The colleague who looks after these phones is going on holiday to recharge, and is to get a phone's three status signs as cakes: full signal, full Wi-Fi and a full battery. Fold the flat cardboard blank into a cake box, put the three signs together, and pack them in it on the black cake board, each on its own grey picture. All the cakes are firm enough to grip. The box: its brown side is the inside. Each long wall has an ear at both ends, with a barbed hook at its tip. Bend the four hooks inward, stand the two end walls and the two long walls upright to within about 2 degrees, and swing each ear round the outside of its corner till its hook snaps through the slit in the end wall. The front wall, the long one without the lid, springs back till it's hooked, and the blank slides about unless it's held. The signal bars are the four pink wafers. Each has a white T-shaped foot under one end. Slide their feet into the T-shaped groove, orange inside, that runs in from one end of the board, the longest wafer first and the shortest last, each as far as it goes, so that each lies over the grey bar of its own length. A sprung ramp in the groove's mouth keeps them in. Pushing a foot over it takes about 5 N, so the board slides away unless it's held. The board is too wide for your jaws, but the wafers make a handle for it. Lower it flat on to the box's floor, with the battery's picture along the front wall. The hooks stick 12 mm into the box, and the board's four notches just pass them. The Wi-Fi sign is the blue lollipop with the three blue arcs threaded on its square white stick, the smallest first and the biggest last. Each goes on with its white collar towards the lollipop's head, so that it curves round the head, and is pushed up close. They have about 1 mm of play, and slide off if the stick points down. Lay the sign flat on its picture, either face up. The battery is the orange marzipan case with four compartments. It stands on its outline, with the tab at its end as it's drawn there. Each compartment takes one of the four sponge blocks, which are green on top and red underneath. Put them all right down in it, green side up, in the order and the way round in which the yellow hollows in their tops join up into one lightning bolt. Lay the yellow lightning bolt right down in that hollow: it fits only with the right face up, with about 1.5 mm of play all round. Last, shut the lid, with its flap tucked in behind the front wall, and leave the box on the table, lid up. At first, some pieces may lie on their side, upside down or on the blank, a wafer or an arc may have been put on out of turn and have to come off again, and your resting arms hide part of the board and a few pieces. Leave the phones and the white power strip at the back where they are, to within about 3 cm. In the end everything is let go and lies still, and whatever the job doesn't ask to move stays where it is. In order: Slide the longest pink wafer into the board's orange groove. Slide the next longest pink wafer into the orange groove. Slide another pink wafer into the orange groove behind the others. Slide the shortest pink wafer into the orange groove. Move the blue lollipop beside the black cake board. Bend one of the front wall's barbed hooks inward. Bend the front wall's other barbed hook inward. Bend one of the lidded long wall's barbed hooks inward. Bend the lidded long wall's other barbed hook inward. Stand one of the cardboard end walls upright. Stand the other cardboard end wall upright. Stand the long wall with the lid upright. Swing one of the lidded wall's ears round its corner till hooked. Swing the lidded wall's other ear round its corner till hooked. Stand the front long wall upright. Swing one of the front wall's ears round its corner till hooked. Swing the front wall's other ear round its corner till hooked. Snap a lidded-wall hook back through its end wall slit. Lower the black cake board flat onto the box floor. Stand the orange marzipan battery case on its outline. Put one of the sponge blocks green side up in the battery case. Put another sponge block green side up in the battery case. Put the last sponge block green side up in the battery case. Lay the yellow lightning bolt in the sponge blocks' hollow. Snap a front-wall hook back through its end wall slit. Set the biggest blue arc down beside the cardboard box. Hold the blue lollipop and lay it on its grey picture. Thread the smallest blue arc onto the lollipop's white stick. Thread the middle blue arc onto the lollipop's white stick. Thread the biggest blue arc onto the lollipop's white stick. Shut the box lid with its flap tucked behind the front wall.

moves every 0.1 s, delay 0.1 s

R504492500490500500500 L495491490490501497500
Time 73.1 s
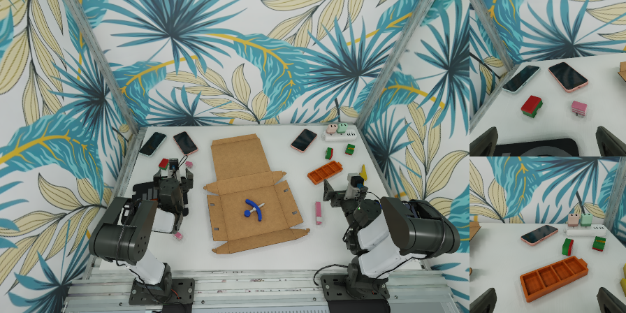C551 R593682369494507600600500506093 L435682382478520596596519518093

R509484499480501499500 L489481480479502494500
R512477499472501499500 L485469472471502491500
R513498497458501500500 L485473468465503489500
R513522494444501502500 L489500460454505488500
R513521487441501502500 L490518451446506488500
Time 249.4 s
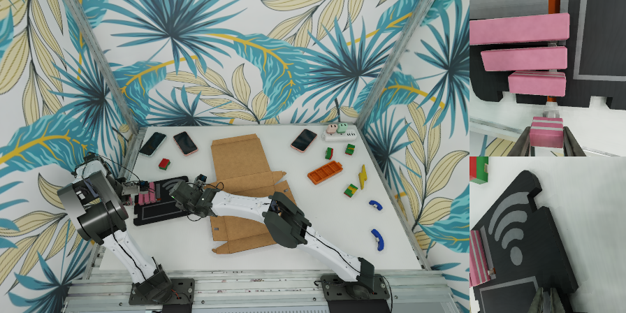C551 R445708362455574550580559486006 L390703359508599511524509403030

R502507498 L494500499499500503490
R502507498 L497500500
R502507498
R502507498
R502507498
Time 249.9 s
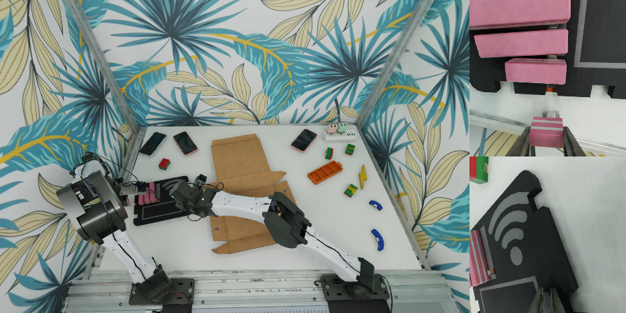C551 R445708362455574550580559486006 L388703358505599509524508403030

R502507498
R502507498 L501504502
R502507498 L501507502
R502507498 L502510502501499499490
R502507498 L504511501
R502507498 L506510500
R502507498 L509509499
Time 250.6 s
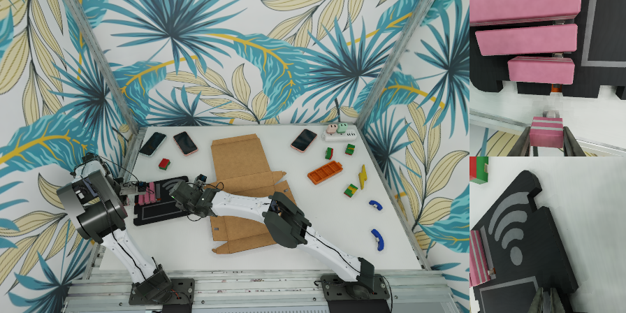C551 R445708362455574550580559486006 L387705359504599511523509403030

R502507498 L510507499
R502507498 L510506499
R502507498 L509505499
R502507498 L508505499
R502507498 L508504499
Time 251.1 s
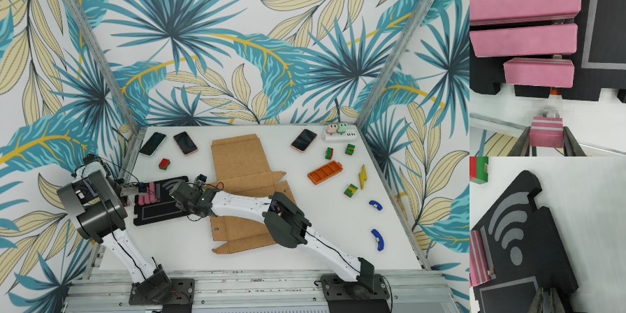C551 R445708362455574550580559486006 L387706359504599511524510403030

R502507498 L509504499
R502507498 L509504499
R502507498 L507503499
R502507498 L504501500
R502507498
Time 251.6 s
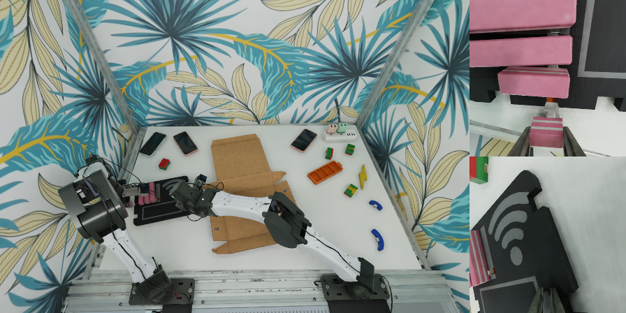C551 R445708362455574550580559486006 L389707359505599510524508403030

R502507498
R502507498 L501499501
R502507498
R502507498
R502507498
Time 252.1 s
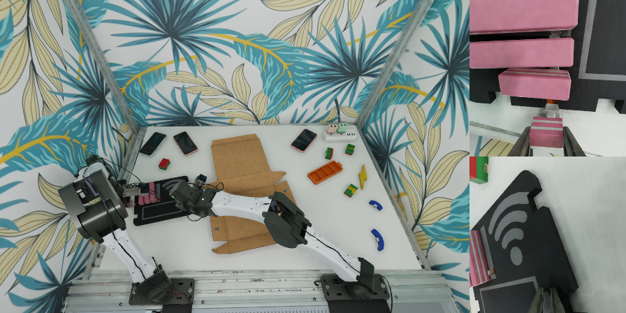C551 R445708362455574550580559486006 L389707359505599510525509404030

R502507498
R502507498 L501499500
R502507498 L502499500
R502507498 L503499501
R502507498 L503498502
R502507498 L503497502
R502507498 L503498501
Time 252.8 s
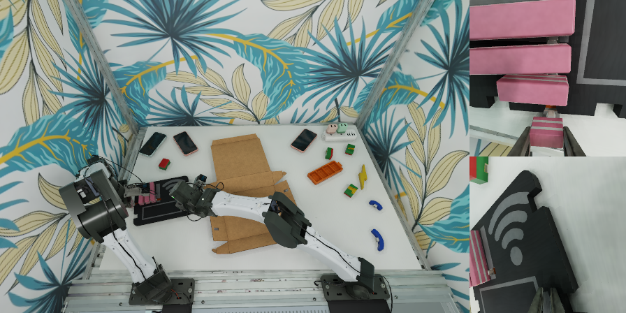C551 R445708362455574550580559486006 L390708359506599510525508403030

R502507498 L503498501
R502507498 L503497502
R502507498 L503497502
R502507498 L503497502
R502507498 L503497502
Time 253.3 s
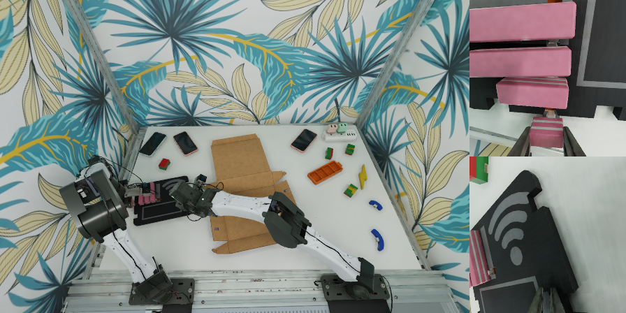C551 R445708362455574550580559486006 L391708359506599510525508404030

R502507498 L503497502
R502507498 L503497502
R502507498 L503497501
R502507498 L502498501
R502507498
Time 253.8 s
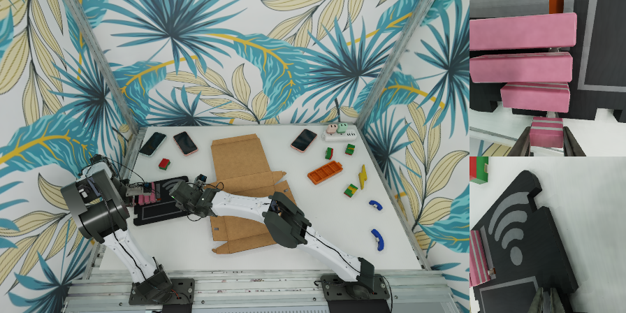C551 R445708362455574550580559486006 L392707360505599510524509403030

R502507498 L498499499
R502507498 L498499499
R502507498 L498499499
R502507498
R502507498
R502508497 L502502497499501499504
R501509497 L506505496498501498500
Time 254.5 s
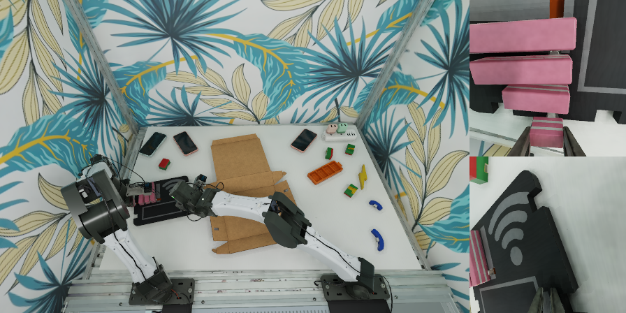C551 R445708362455574550580559486006 L392707360506599511524509403030

R501509496 L509508494496501497500
R501510496 L511510492495501496500
R500510496499499499500 L513512490494501496505
R500511495 L516515488493501495500
R500512495 L518517487492501494500
R500512495 L521520485491501493500
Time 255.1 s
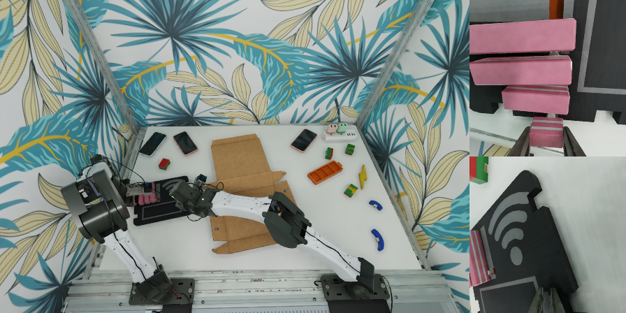C551 R445708362455574550580559486006 L392707360506599511524509403030

R500512495 L524522483490502492507
R500512495 L527524482490502491500
R500512495 L530524482490502489500
R500512495 L533525482490502488500
R500512495 L536525482489502486500
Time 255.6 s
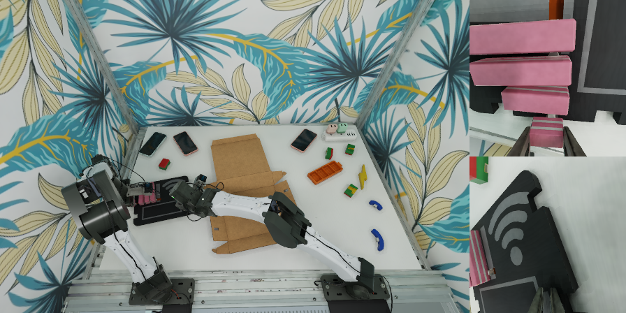C551 R445708362455574550580559486006 L392707360504599511524510403030

R500512495 L539525483489503485500
R500512495 L542525483489503484500
R500513495 L545525483489503483500
R500512495 L548525484490503483500
R500512495 L552524485490503483500
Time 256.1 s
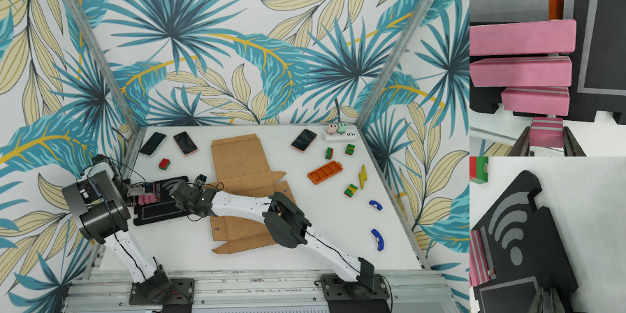C551 R445708362455574550580559486006 L392707360503599510524509403030

R500512495 L556524486490503482500
R500512495 L560524487490503481500
R500512495 L562524488491503480500
R500512495 L561524488491503481500
R500512495 L556524487491503480500
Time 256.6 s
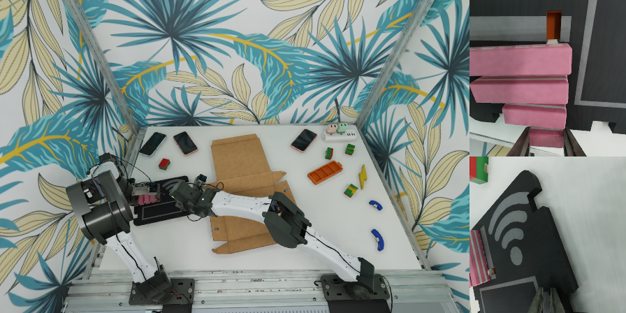C551 R445708362455574550580559486006 L397707361501600509523509403030

R500512495 L545523485491502482500
R500512495 L532521485492500485500
R500512495 L527518486493500487500
R500512495 L523516488494500489505
R500512495 L519514490495500490500
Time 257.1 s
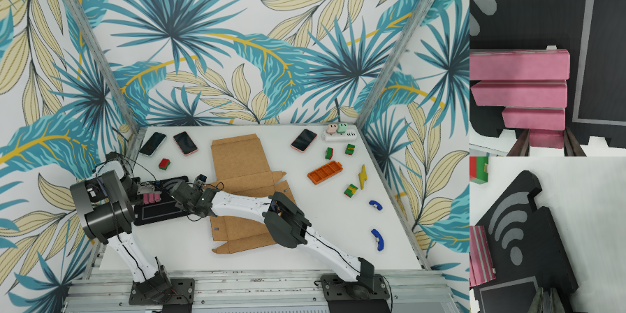C551 R445708362455574550580559486006 L401707362503600509523509403030

R500511497 L515512491496500492500
R499510498500500500500 L512510493496499494500
R499508499 L508508494497499496490
R499507501501500501500 L504505496498499497490
R498505502501501502500 L500503498499499499490
R498504503502501502500 L497501499500499501490
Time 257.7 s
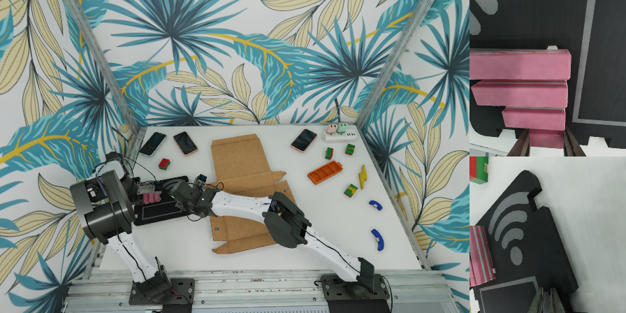C551 R445708362455574550580559486006 L401707362503600509524508403030

R497504503 L497501500
R497504503 L498501500
R497504503 L498501500
R497505503
R497505503 L498501500
R497504503
R497504503
R497504503
R497504503
R497504503
R497504503
R497504503
R497504503
R497493502 L499501500500500501514
R497482502 L500501501500500501509
R498471502 L500501500500500501505
R497460502502501503500
R494461503503501505500 L500485498
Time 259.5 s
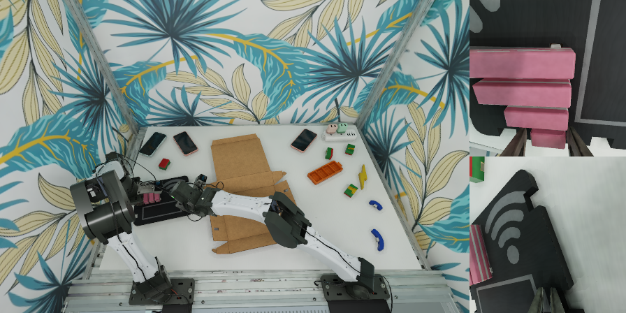C551 R447708361457576548582555485006 L400707362502599510524509403038

R490461506504501507500 L501470498
R483457509506501512500 L501470499
R481457510507501513500 L500476501
R480457511507501514500 L502488498
R480457511507501514500 L502496496497500498500
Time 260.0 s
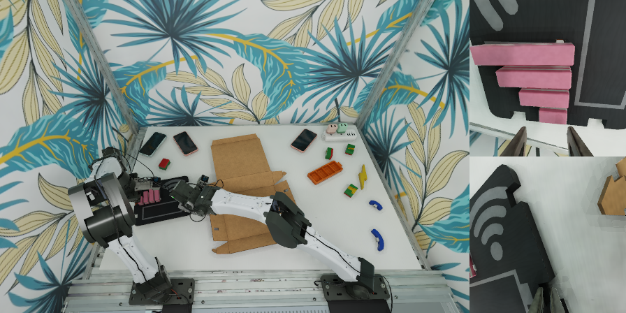C551 R450709359463581546586549484006 L400701362501599511524511403038

R480458510507501514500 L501496498
R480459510507501513500 L501496500
R480459510507501513500 L501497501
R482462510506501512500
R486470507505501510500 L501502499
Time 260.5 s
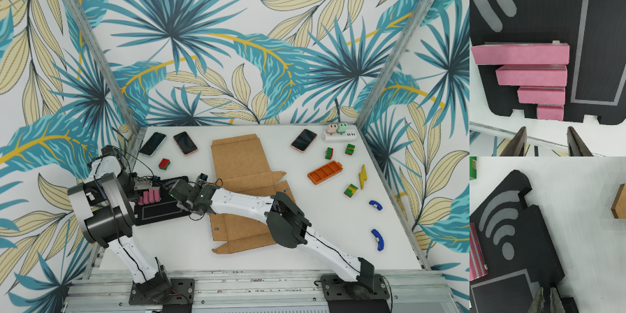C551 R448706360460579547584552484006 L400699362502600510524509403038

R491478505504501507500
R494485503503501505500
R498493502502501502500 L500502501
L500502501
R502505500 L500502501
